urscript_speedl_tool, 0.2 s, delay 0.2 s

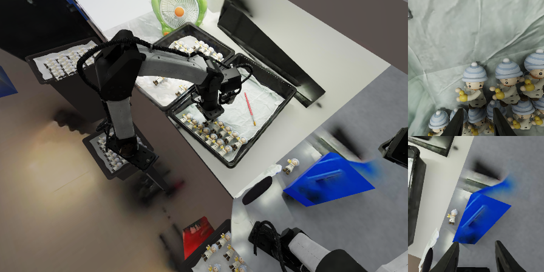R 424 401 154, 24 89 40, 85 1 -53, 42. L 22 656 396, 2 100 -2, 55 -2 -84, 35. Camera 715, 0 90 43, 100 0 0

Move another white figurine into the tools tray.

speedl(in_tool([0.000, 0.000, 0.000, 0.00, 0.00, 0.00]), a=5) # right
rq_move(141) # right
speedl(in_tool([0.001, 0.001, -0.002, -0.01, 0.01, 0.00]), a=5) # left
rq_move(160) # left
